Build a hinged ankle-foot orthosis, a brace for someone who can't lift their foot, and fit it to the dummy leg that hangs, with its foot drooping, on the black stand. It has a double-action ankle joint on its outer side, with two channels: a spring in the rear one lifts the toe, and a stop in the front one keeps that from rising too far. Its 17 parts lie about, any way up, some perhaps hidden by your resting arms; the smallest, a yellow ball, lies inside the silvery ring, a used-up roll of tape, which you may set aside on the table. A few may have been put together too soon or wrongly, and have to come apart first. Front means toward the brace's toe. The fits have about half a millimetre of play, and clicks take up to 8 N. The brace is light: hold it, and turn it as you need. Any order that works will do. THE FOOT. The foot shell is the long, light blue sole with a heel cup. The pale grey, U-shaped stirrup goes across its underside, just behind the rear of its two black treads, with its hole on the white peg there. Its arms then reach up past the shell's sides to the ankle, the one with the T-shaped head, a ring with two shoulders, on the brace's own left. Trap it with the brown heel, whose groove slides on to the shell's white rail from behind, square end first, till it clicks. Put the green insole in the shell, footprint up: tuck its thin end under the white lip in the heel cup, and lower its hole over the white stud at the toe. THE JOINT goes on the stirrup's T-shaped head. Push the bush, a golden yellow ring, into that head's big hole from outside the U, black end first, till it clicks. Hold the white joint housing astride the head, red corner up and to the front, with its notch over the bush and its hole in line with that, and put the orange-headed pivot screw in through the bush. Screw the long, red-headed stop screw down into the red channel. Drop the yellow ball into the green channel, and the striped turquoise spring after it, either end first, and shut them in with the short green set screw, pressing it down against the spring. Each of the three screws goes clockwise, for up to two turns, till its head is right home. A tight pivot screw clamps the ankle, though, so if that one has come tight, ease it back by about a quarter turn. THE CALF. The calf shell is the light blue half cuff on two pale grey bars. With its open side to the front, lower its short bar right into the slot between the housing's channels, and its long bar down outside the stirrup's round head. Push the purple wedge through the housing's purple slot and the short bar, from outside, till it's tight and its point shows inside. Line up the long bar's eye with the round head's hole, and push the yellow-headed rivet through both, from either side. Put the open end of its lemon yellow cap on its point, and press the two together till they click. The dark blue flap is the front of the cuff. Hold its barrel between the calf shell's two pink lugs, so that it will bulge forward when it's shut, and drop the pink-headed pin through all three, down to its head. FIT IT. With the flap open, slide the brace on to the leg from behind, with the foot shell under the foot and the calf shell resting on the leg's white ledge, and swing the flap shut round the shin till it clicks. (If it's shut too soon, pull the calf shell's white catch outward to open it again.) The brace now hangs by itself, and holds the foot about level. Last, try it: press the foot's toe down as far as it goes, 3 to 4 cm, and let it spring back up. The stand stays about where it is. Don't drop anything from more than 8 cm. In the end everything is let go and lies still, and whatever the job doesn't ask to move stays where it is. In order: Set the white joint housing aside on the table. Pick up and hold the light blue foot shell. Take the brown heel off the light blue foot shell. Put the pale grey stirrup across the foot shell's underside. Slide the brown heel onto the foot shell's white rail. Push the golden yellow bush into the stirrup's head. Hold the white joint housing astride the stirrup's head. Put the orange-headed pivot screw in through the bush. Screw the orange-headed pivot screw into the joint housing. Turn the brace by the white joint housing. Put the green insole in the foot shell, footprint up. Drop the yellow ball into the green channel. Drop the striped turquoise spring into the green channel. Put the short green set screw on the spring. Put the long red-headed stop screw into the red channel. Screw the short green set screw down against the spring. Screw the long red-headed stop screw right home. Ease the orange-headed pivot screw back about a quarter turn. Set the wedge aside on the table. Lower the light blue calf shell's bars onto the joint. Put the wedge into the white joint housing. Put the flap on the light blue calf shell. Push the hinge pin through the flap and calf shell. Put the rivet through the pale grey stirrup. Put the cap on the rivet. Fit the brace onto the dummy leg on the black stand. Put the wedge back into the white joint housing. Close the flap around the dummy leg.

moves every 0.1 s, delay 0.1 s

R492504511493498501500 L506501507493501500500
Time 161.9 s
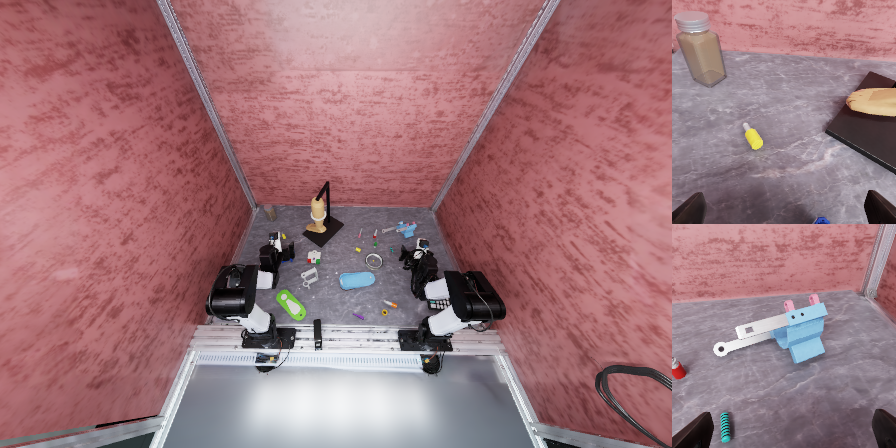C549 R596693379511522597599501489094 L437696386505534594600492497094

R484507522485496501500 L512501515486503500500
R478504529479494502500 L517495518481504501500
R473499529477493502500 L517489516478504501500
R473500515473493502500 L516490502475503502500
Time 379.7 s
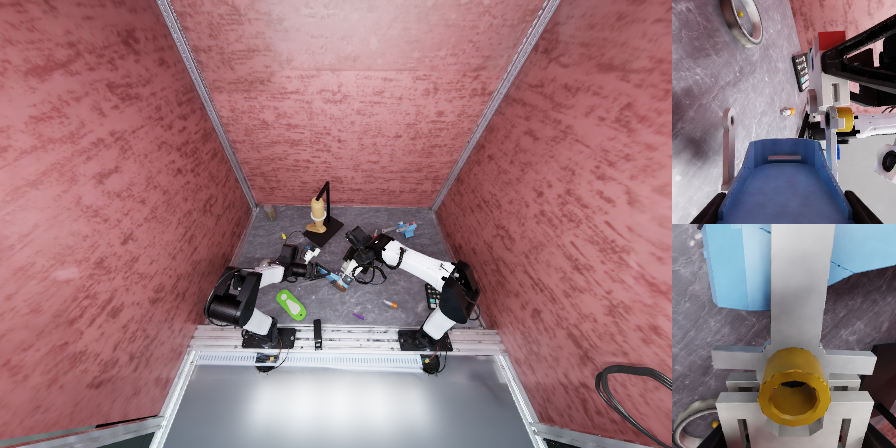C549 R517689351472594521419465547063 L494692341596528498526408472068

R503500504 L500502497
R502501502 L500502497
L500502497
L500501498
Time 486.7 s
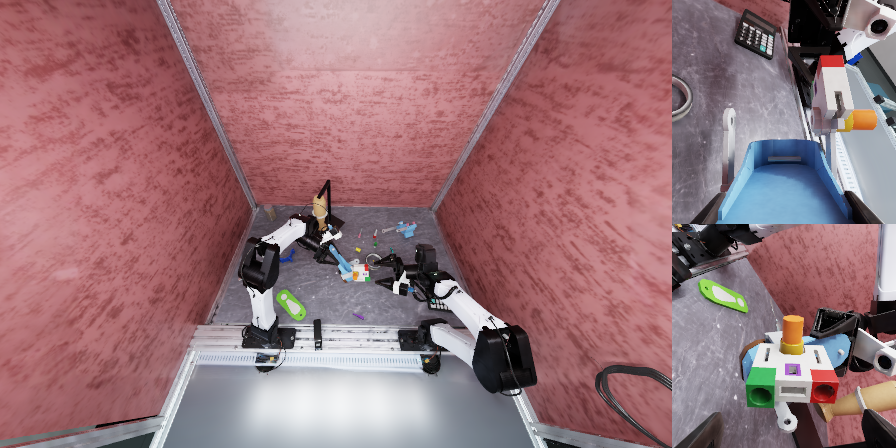C549 R536668331401515502488414551082 L506673348584536461485446417068

R499505502 L502497496
R499505502 L501498496
R500503501 L501499496
L500501497
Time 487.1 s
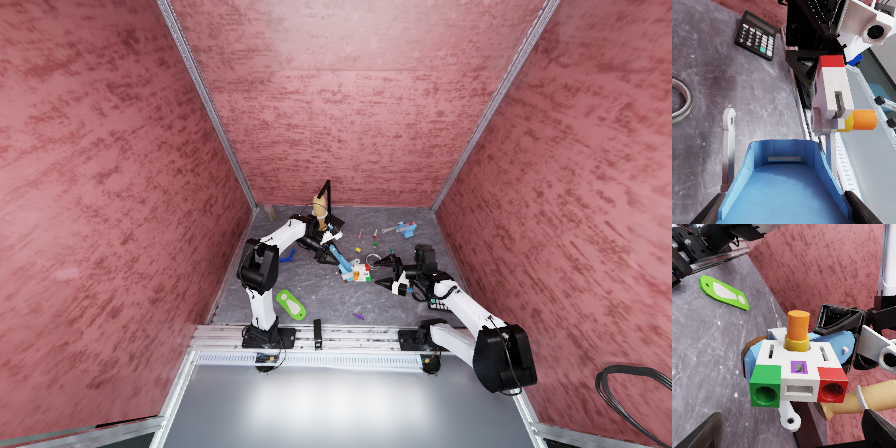C549 R536669332401516503488414550082 L507671347584537461485446417068

L499502499
L498504500
L498504500
L498504500
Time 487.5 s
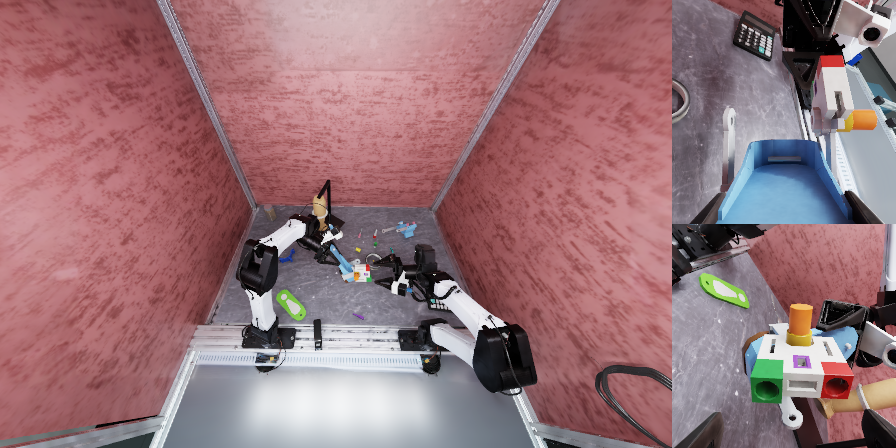C549 R536669332401516504488414550082 L507671347584537461485447417068

L499503500
L499502500
hold
hold
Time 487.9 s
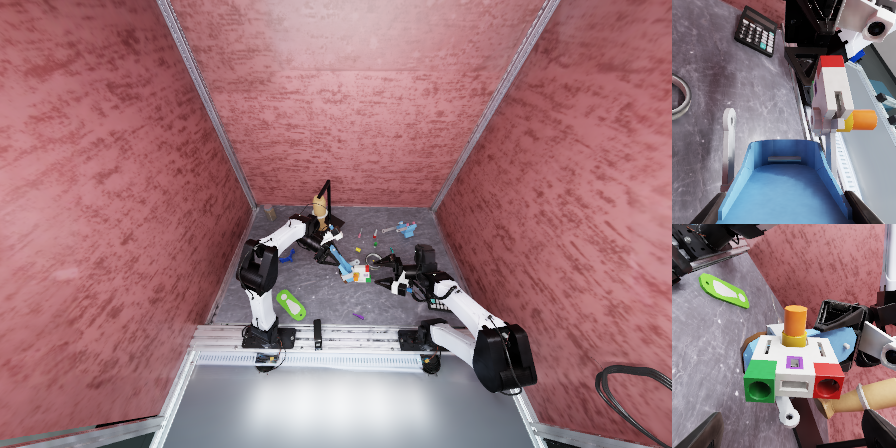C549 R536669332401516504488415550082 L506672347583539461486447417068

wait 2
R498499498500500501506
R496498496499501503506
R494496494499502504500
R493492495501503505500
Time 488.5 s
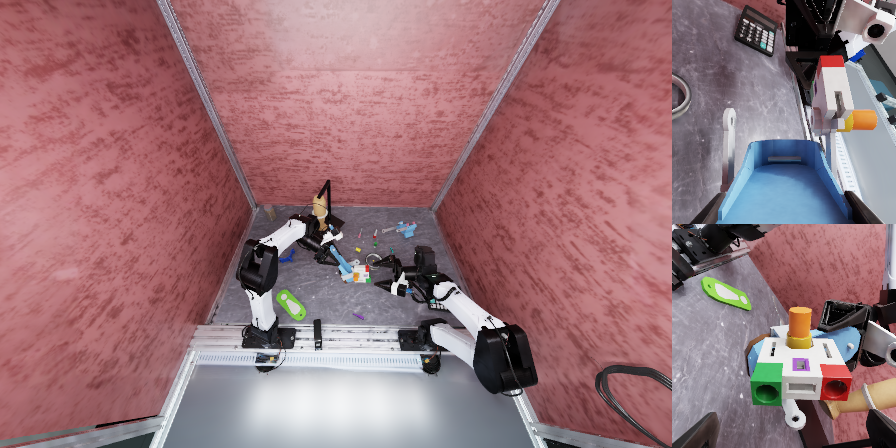C549 R535671330401515503489417554087 L506672347583539461486447417068

R494489499502503504500
R496489503503503503500
R498490505503502502500
R499493504503502501500
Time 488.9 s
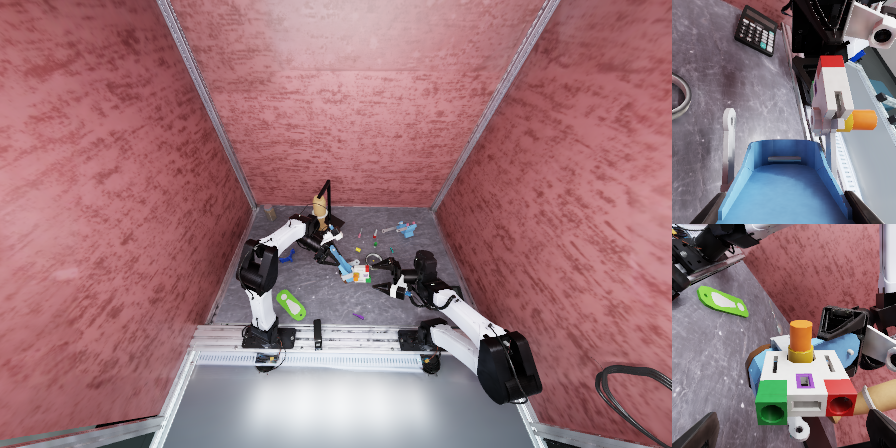C549 R534670329401512505493417555087 L506672347583539461486447417068

R499495503503501501500
R499496502503501501500
R499497501503501501500
R499498501
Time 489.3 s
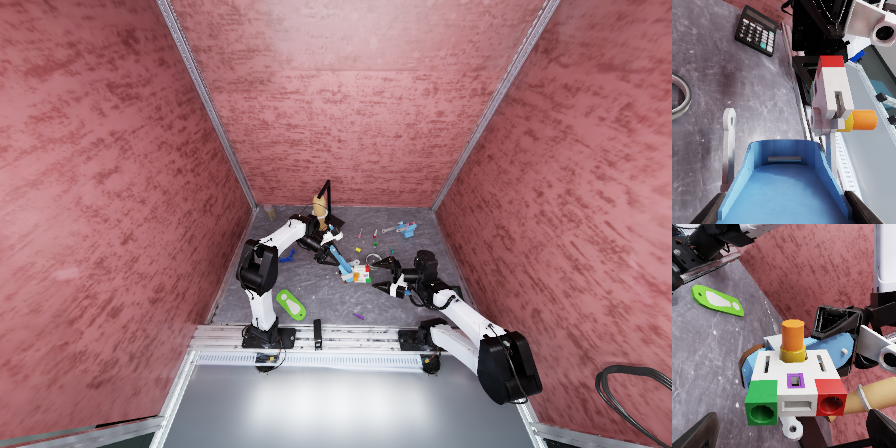C549 R534669329401511506494416554087 L506672347583539461486447417068

R500498501
hold
hold
hold
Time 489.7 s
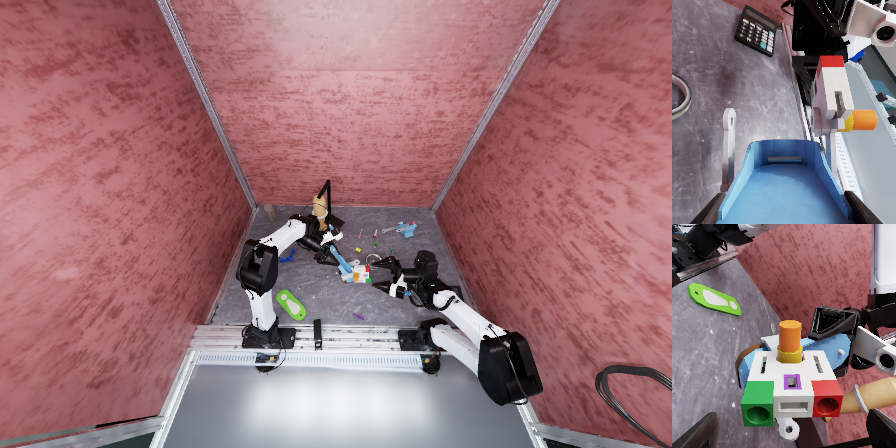C549 R534668330401511507494415553087 L506672347583539461485447417068

R494500500
R488501500
R486502501
R488503503
R490502505
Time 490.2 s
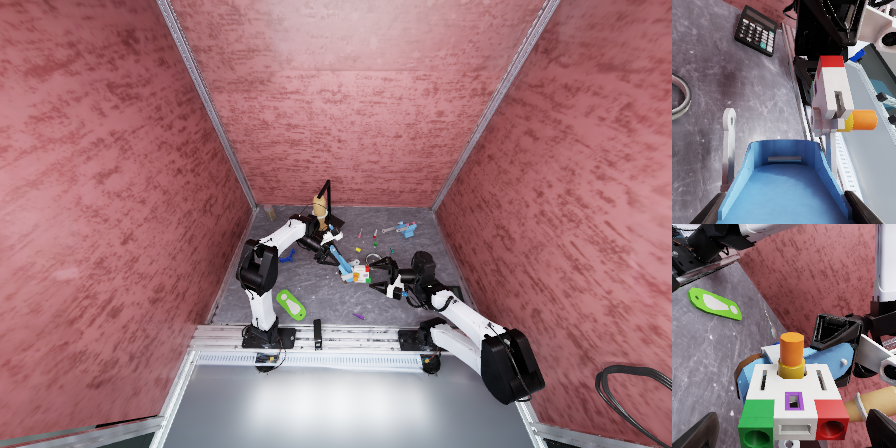C549 R530669329401511505493415552087 L506672347583539461485447417068

R491502504
R491501504
R491502504
R492502504
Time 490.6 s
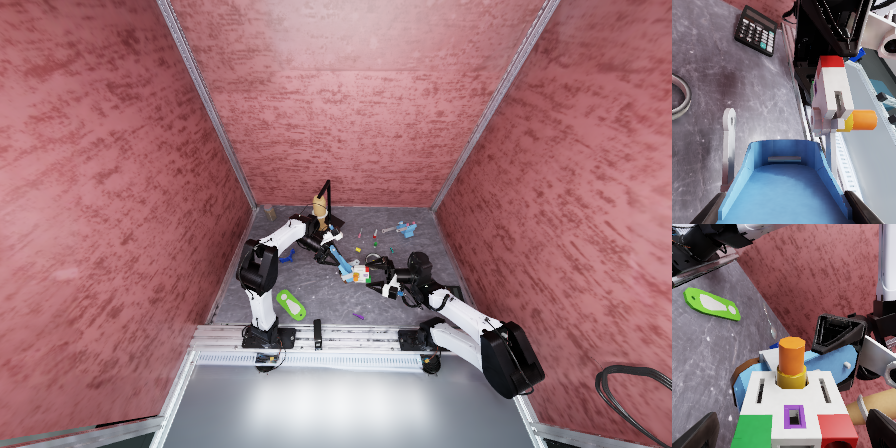C549 R527669329401511505493415553087 L506672347583539461485447417068

R495502503
R498501503
R500501502
R500501502
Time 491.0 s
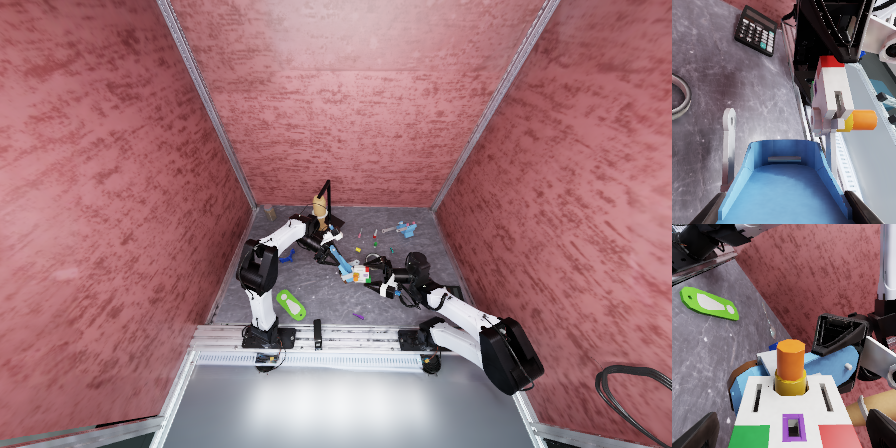C549 R526669330401511506494415553087 L506672347583539461485447417068

hold
R500502501
hold
R501502503501501500500
R502502505
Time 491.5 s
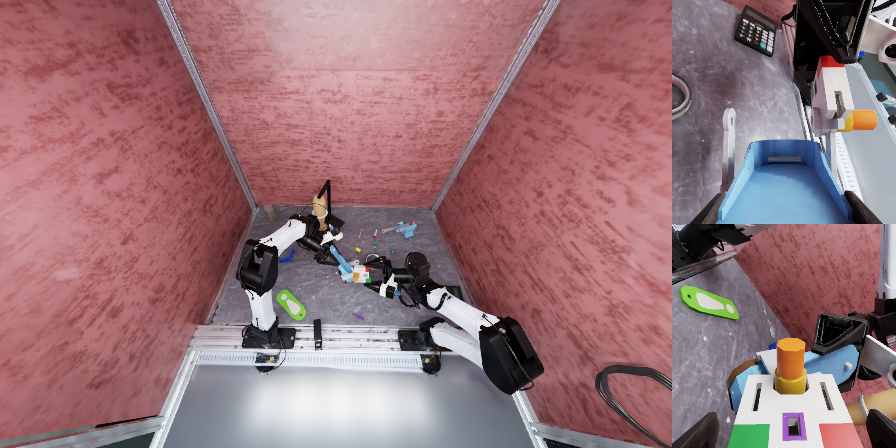C549 R526669330401511507494415553087 L506672347583539461485447417068

R502502504
R501501503
R501499502501500500460
R501499501501500500460
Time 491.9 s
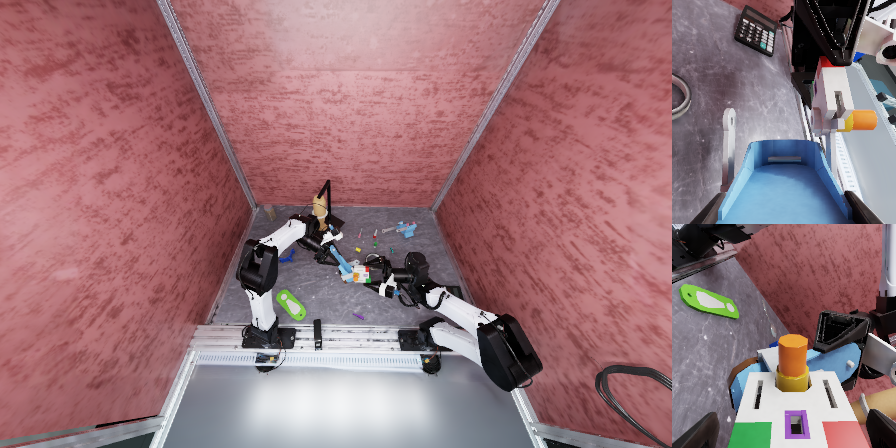C549 R526670331401511507494415553069 L506672347583539461485447417068

R502499501501500500460
R502499501501500500460
R501499501501500500460
R501499501501500500460
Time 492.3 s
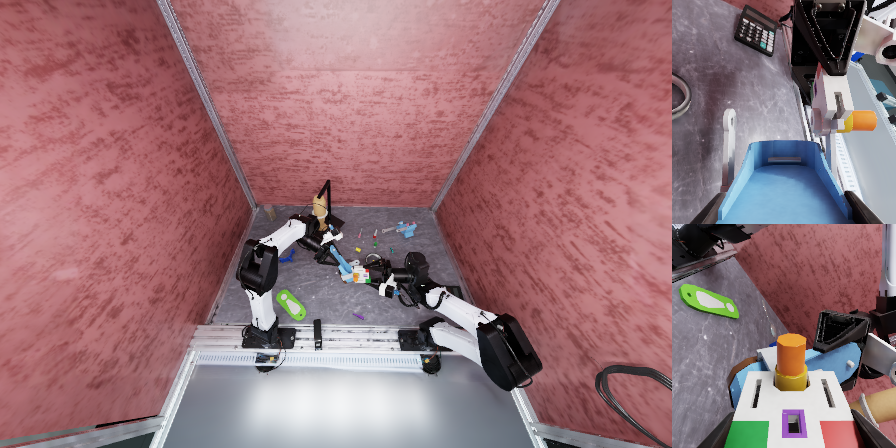C549 R526670331401511507494415553063 L506672347583539461485447417068

R501499501
hold
hold
hold
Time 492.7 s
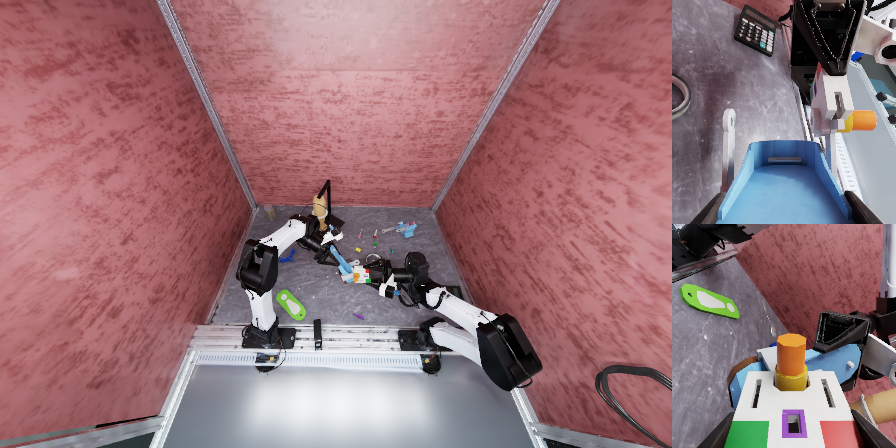C549 R526670331401511506494415552063 L507672347583539461485447417068

hold
R501499501
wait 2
L500500500499500500514
L500500500499500500513
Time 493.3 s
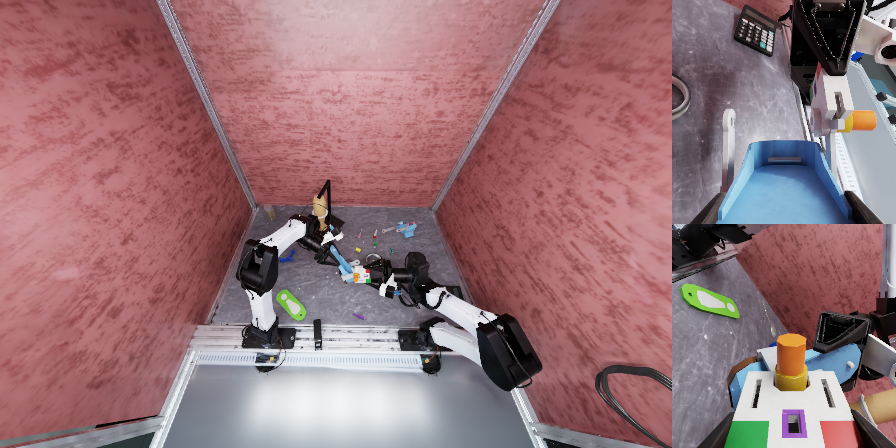C549 R526670331401511506494415552063 L507672347583539461485447417068

L500500500499500500512
R498496500 L499503501
R498496501 L499503501
R498496501 L499504501
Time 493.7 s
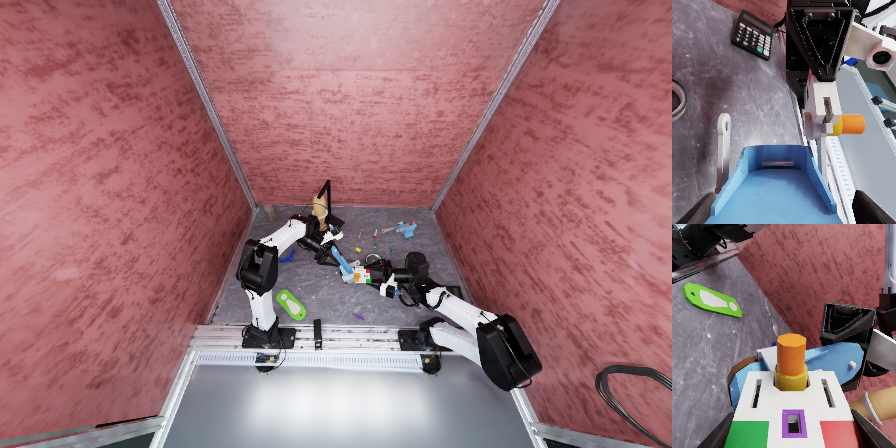C549 R526671331401512506493416554063 L507671346584537460485446417080

R498496501 L499504501
R498496501 L499503501
R499496501 L492500505
R499496501 L486498508
R499496501 L483497509
R499497500 L485501506
R499497500 L487503502500501503500
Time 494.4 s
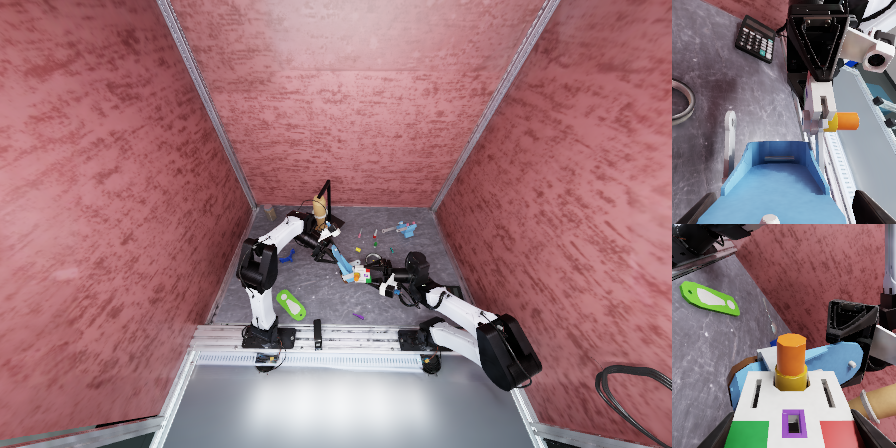C549 R526671331401512507494416553063 L503668349585536462485447417080

R500497500 L489503502500501503500
R500498500 L489503503500501503500
L488503504499501504500
L488504503499501504500
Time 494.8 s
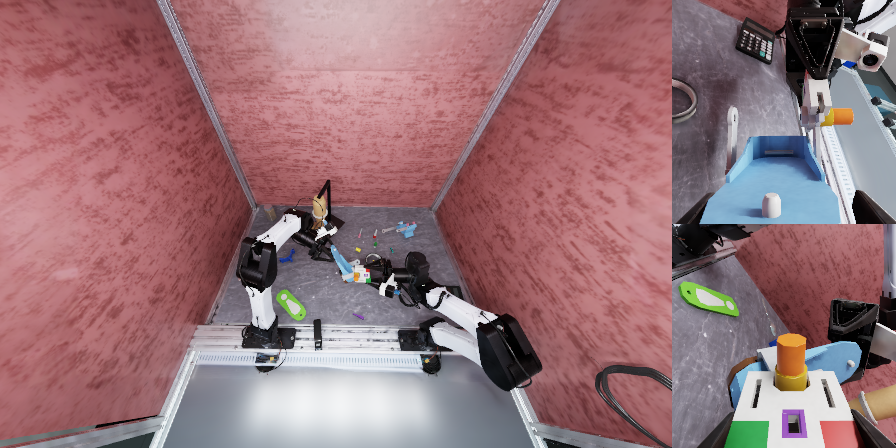C549 R526670331401511507494415553063 L501667350585535462484447417080

L488505503499501504500
L490506502500502504500
L493508501500502504500
L495510500500502505500
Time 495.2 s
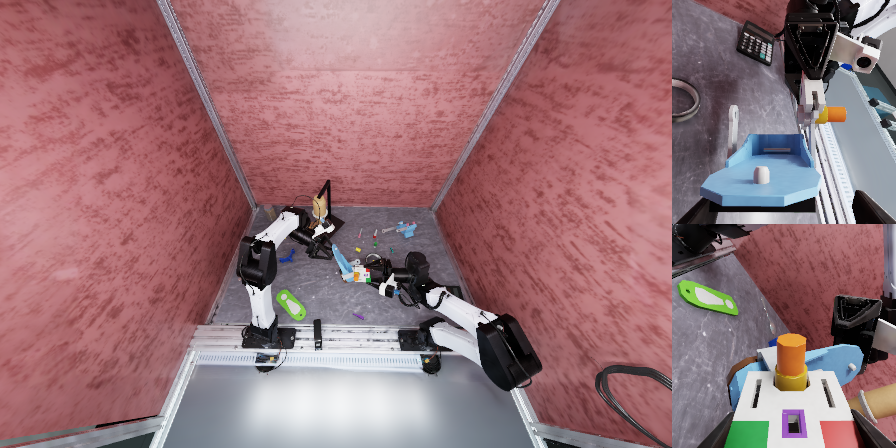C549 R526670331401512508494415553063 L499665351586535462484447416080

R500499498 L495511500499502505500
R500499498 L495511500499501505500
R500498499 L495511500499501505500
R500499499 L496510500499501505500
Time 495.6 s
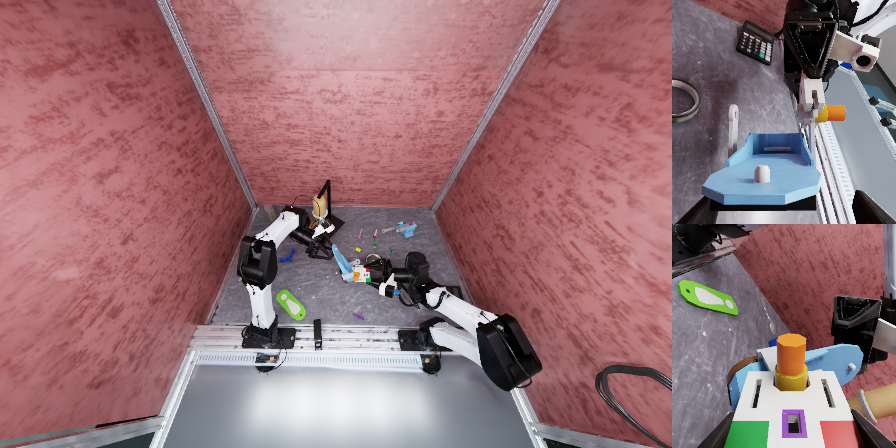C549 R526670331401512508494415553063 L499666351585536461484447417080

R499498498 L497508500499501504500
R499498498 L498506500
R499498499 L499502500
hold
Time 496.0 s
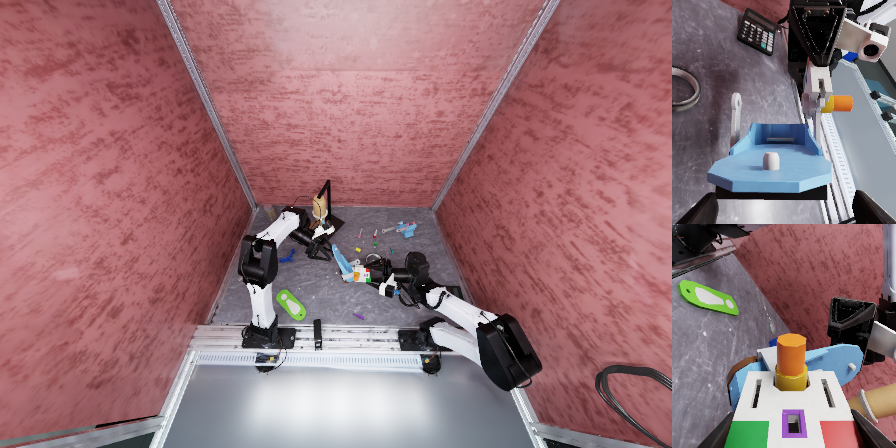C549 R526670331401512508494415553063 L498668351583538460485446417080

hold
hold
hold
hold
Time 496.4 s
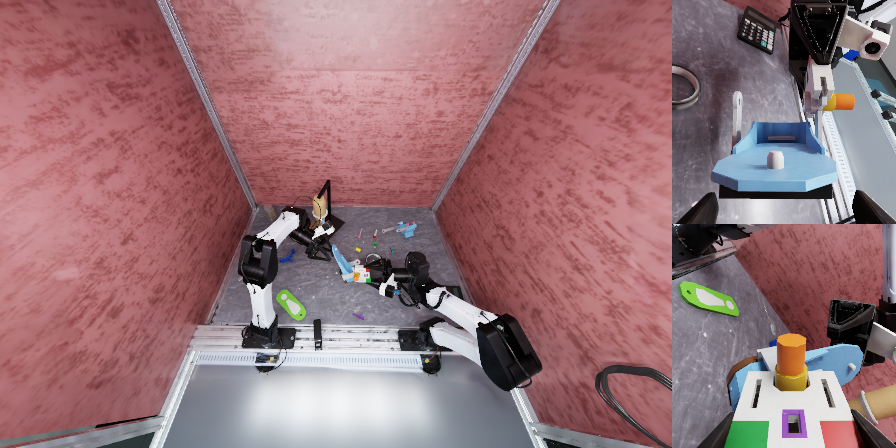C549 R526670331401511507494415553063 L498668351583539460485446417080

hold
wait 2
L497500486504505503493
L495502473509509507493
L491503460513514511495
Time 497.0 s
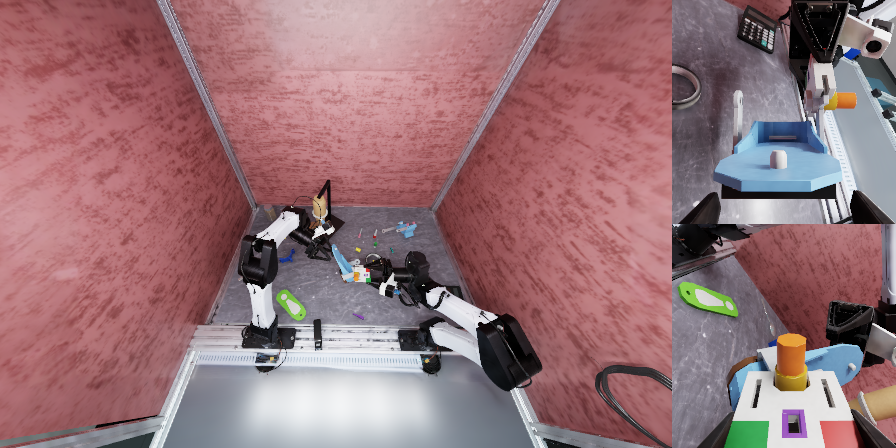C549 R526670331401511507494415553063 L497669350582541460485447416074

L488501452517517513500
L486502452520518514500
L482506454519518514500
R496503501497503493490 L479511458519518515500
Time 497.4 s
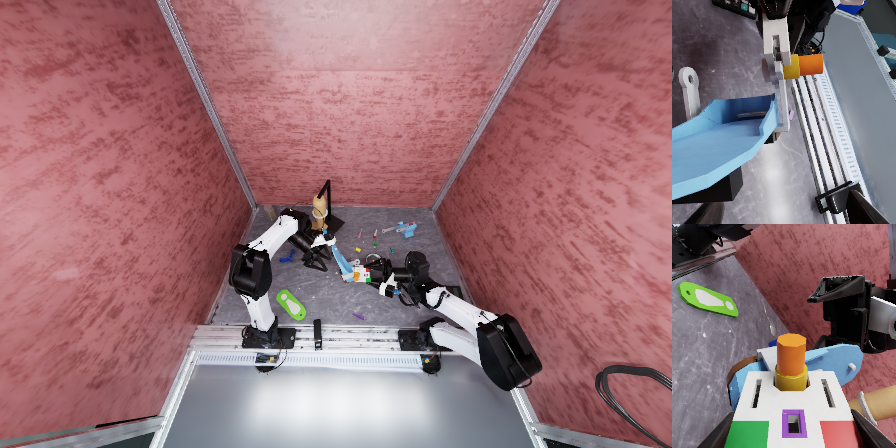C549 R526670331401511507494415553063 L494668336569557456477459412073

R492505501494506486490 L477514462519518515500
R490508503491509480490 L475517465519518515500
R492513504490512477490 L474519467520518515500
R495522506487514474490 L472524472521518514500
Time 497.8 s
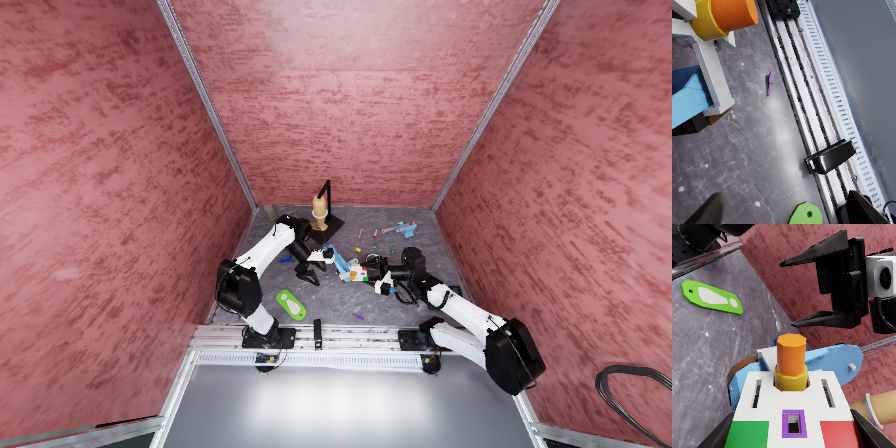C549 R522667332403523509486418556063 L487670324553573456467470410073

R497527506486515472490 L472529476522518514500
R498526506486515472490 L471535483523518513500
R499525507487515472490 L472539488524518513500
R503521506491512479490 L481531498520514509500
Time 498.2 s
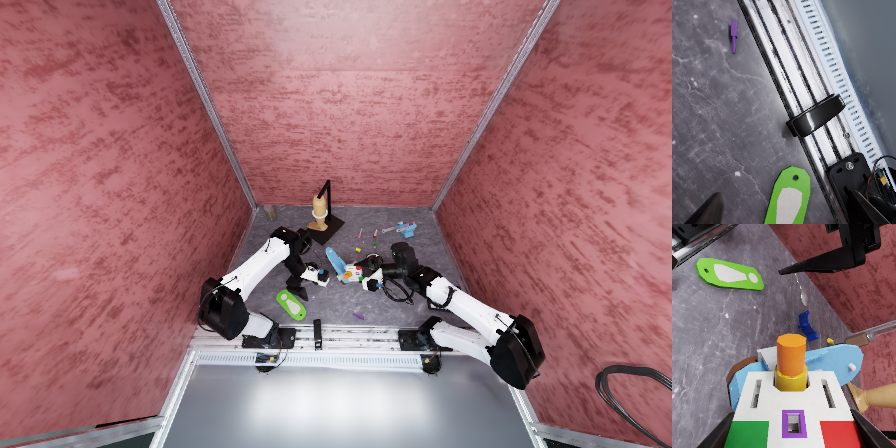C549 R518672333413547514473431567063 L477678313535585461456478413073

R503519505491512479490 L481531501520513508500
R502517505490513479490 L480534503521514508500
R500512504492510483490 L484529502518512507500
R500510504492511483490 L482530504520513507500
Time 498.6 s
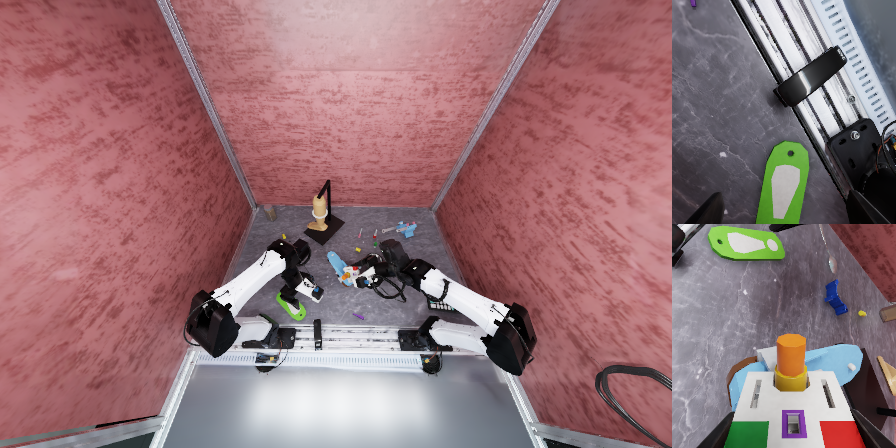C549 R516676334424564515467442575063 L470687309522592469447484417073

R502512504491512480490 L481532506522514508500
R502511503493510483490 L484529506518511507500
R502512503492511481490 L483528507520512507500
R505514502491513479490 L482530510521512507500
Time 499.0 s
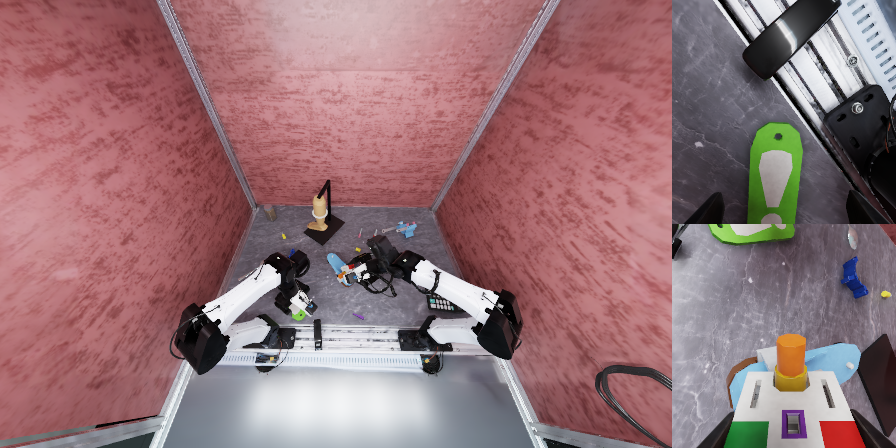C549 R514677336435575516464452580063 L464694308512597480440491421073

R502514502490514475490 L486525508518510506500
R503515501489514473490 L494515512514507503500
R507517500489515472490 L502507515510504500500
R511518499488515470490 L503506513507503500500
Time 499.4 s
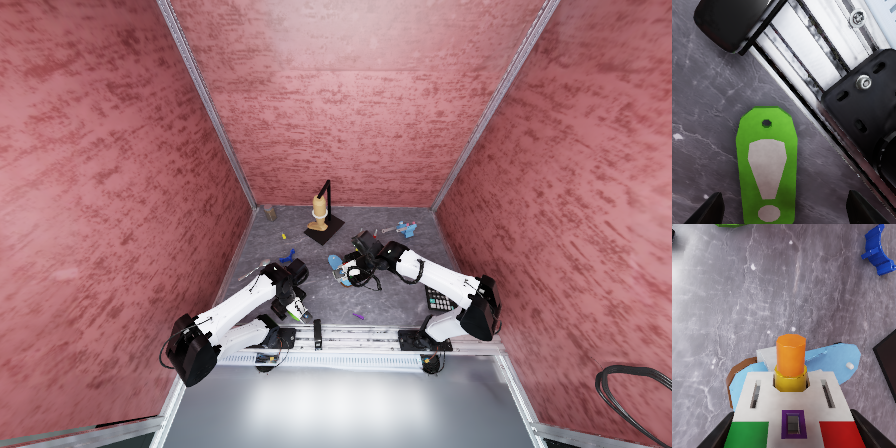C549 R509678338452587513464467587063 L460699307506599489434495425073

R514519497488515469490 L503506511506502499500
R516518496487515468490 L503506510506502499500
R519519493487515467490 L503505508505502499500
R522519491487514465490 L503503506504501499500
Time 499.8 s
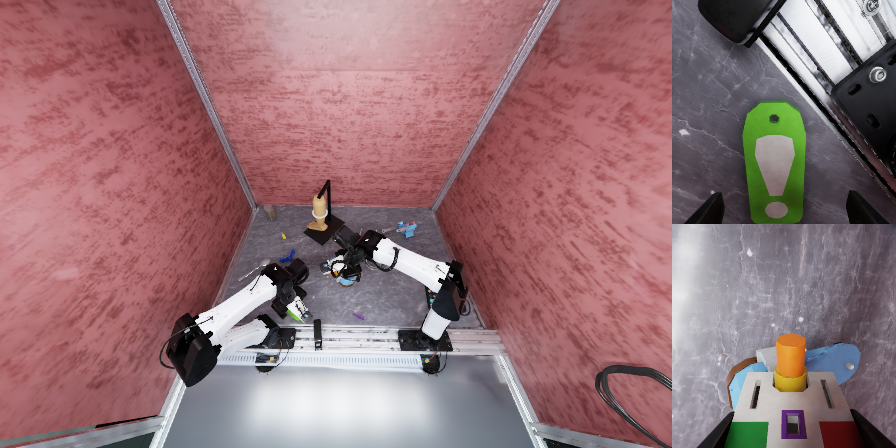C549 R504681342471595508469483593063 L460700309505600492433498426073

R527523488489511470490 L503501504
R531526486491509474490 L501500501
R537526480493506479490
R535524479495504482490
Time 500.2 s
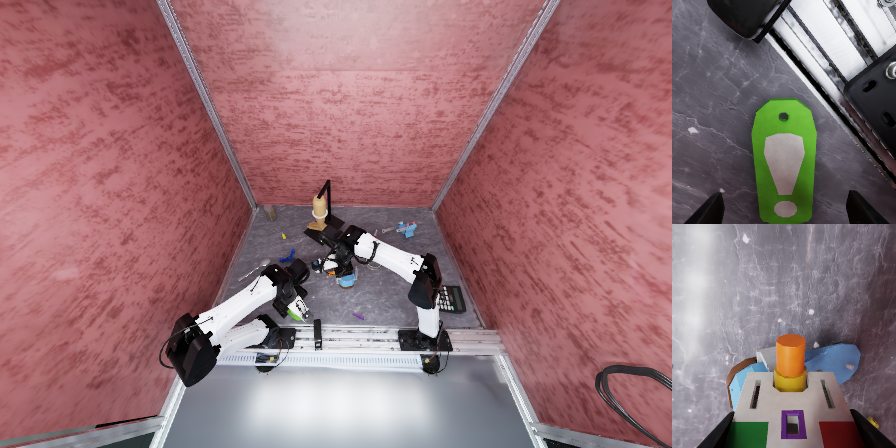C549 R503686342485599503475493596063 L460700310507600495433501426073

R533526476496503484490
R532525474496502486490
R532521475497502487490
R533522476495502487490
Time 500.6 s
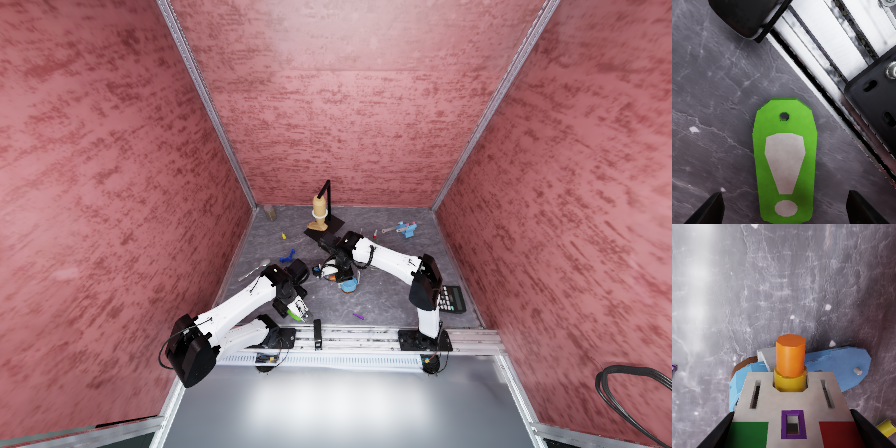C549 R504691339487599505475492596063 L460700310507600495433501426073

R532523475494502487490
R532521477493502486490
R532522477493502486490
R533522477493502486490
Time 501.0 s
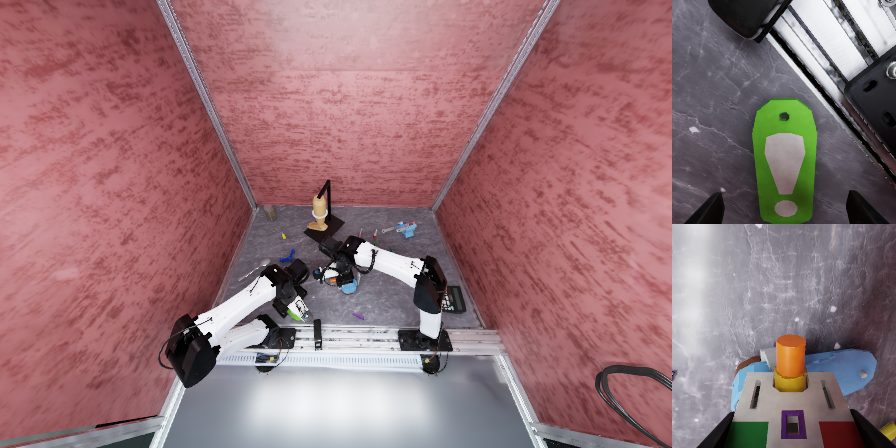C549 R504693337487599506475491596063 L460700310507600495433501426073

R533524476493502486490
R533524477492502486490
R533523477492502486490
R533521479492502486490
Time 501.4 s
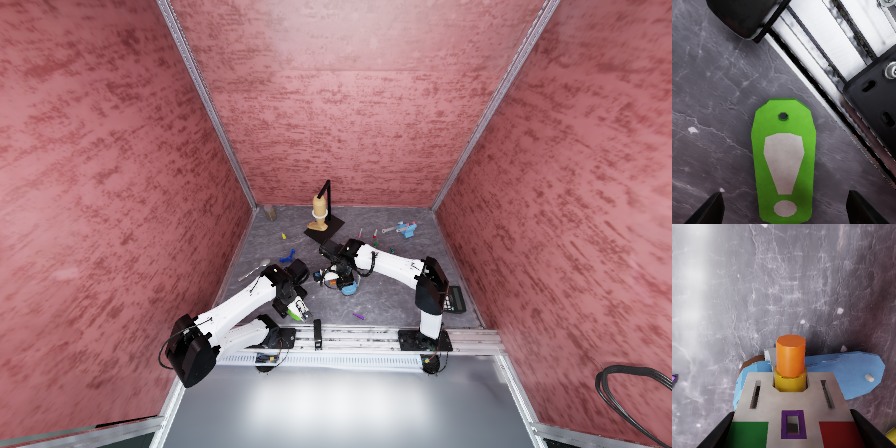C549 R504695336487599506475491596063 L460700310506600495433500426073

R533519480492502486490
R533517481492502486490
R533517481493502486490
R533517482493502486490
R533517482493502486490
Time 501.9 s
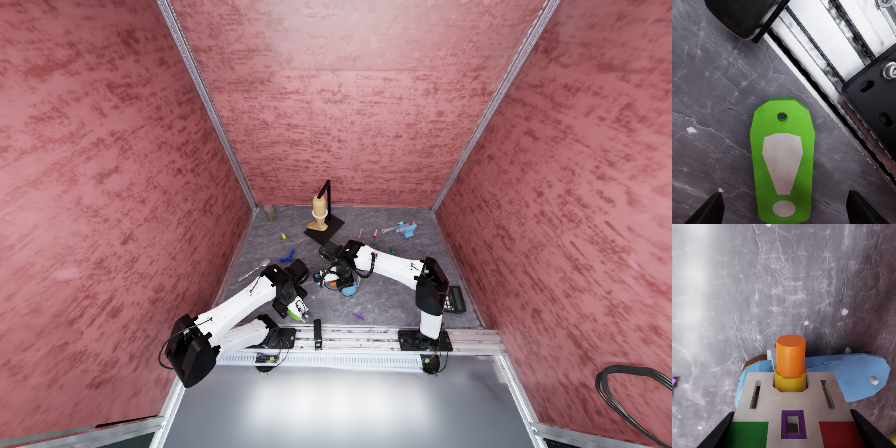C549 R505695335486599506475490596063 L460700310506600494433500426073

R532516482492502486490
R531516483492502485490
R531518482492502485490
R531520480492502485490
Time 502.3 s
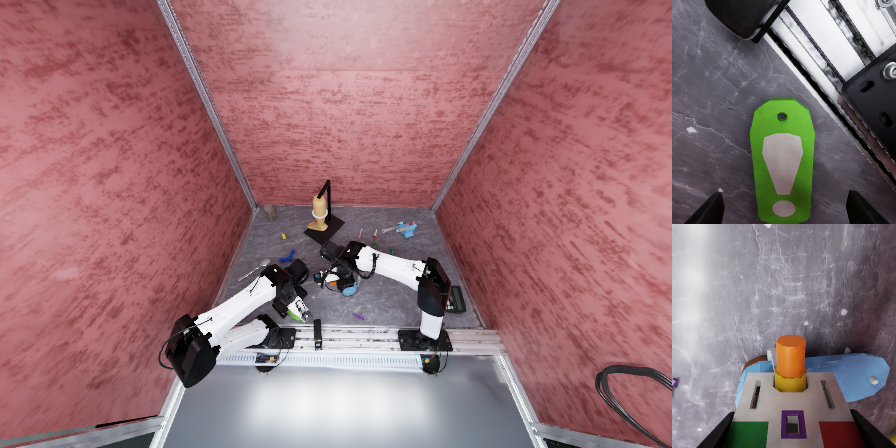C549 R505695335485599507475490596063 L460700310506600494433500426073

R532521478492502485490
R533522478492502485490
R534520480492502485490
R534518481492503484490
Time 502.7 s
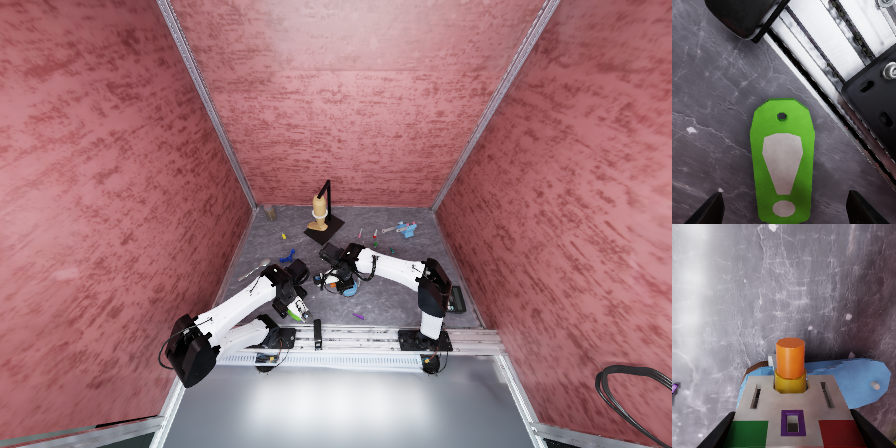C549 R504696334484598507475489596063 L460700310506600494433500426073

R534518482492503484490
R534518482491503484490
R534518482491502484490
R534518481491502484490
R534518481491502484490
R534518481491502484490
R535521480491502484490
R535523478491502484490
R535526477491502483490
R535526478491502483490
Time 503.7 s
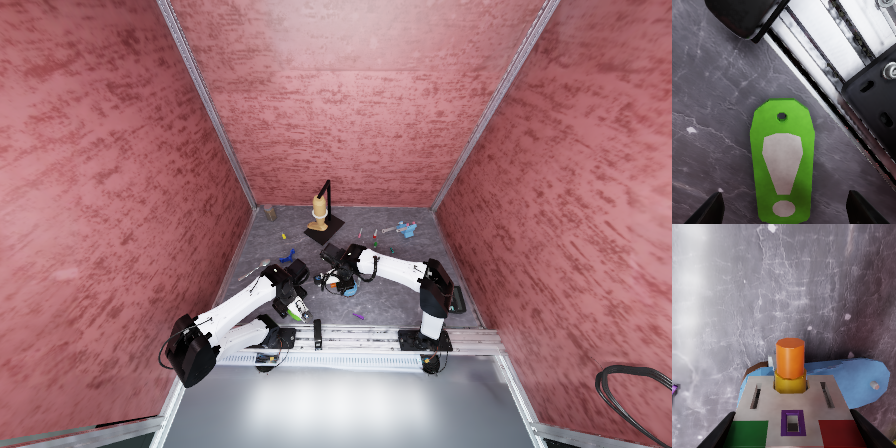C549 R504696334483598508475488596063 L460700310506600494433500426073

R535526478490503483490
R536525479490503483490
R536525479490503482490
R536525479489503482490
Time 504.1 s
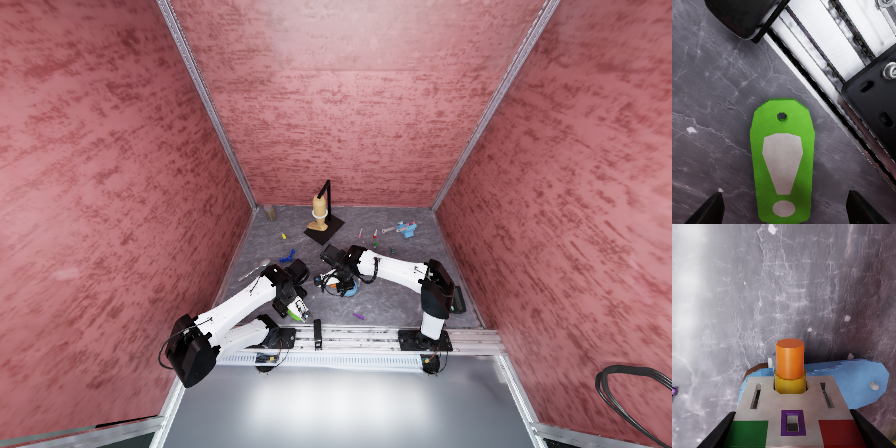C549 R504697333483598509475487596063 L460700310506600494433500426073

R536525479489503482490
R536525479489503482490
R536525479489503482490
R536525479489503482490
R533523482489503482490
R530521484489503482490
R527519487489503482490
R524517488490503482490
R521515489490502483490
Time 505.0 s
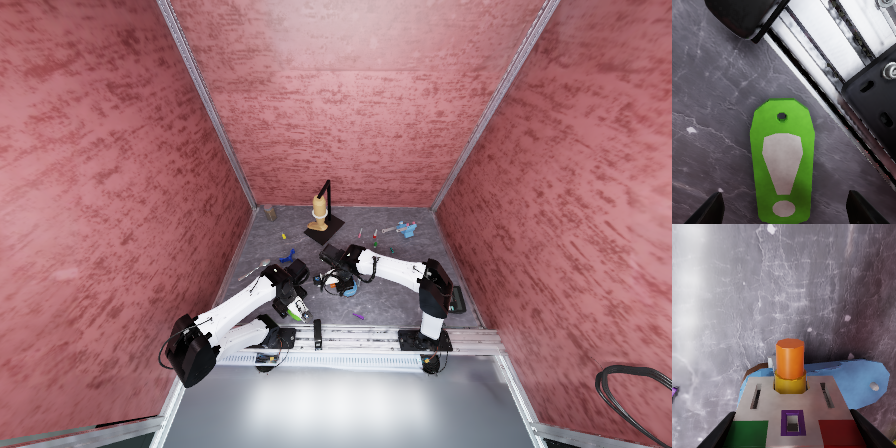C549 R503697334485599508476488596063 L460700310506600494433500426073

R519513491491502485490
R517511492491501486490
R514509494492501487490
R512507495493501488490
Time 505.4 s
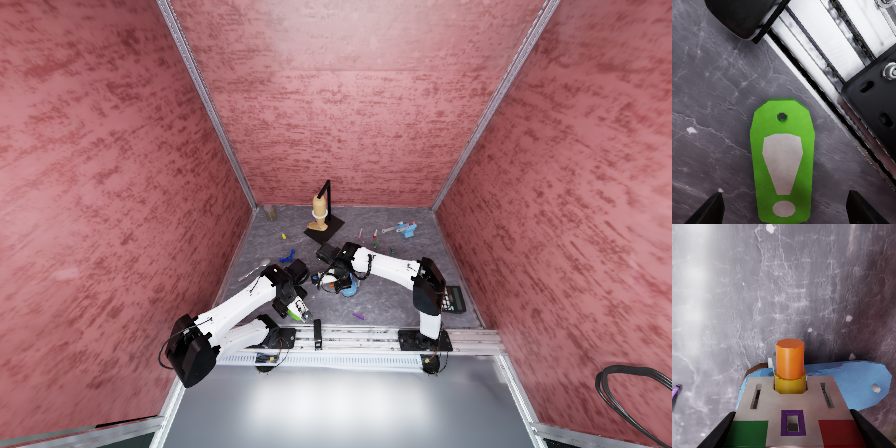C549 R503697334489599506476492597063 L460700310506600494433500426073

R510505496493501489490
R512506496494501490514
R513506495495501491513
R514507494495500492512
